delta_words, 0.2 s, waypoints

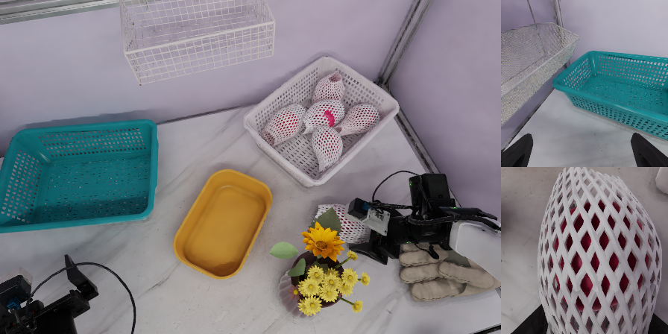R 256 733 221, -56 81 18, 35 3 94, 80. L -369 592 99, -55 20 81, 83 8 55, 96. Camera 759, 0 88 48, 100 0 0

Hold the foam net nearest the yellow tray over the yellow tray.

R left 1 away 3 tipaway 1 close 15
